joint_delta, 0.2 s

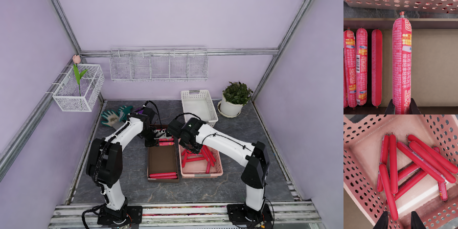R joints 53 112 103 -81 21 85, 272 -47 145, 28 -20 -94, -55 -83 1, 28. L joints -18 103 79 -58 19 67, 324 138 88, 2 -35 -94, -100 -6 0, 16. Camera -113 67 870, 64 -1 -77, -2 -100 0

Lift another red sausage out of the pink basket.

R496507498526490485495 L503526511516503503494
